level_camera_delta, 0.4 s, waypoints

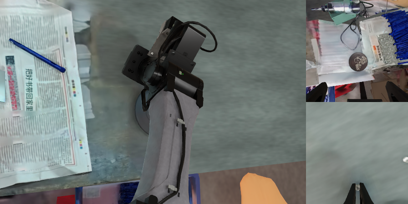R 280 701 192, 14 92 36, 93 0 -37, 8. L -443 406 -7, 5 90 44, 99 0 -11, 92. Camera 715, 39 91 14, 92 -40 0

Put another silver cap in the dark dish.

R503468499505501498492 L500500500
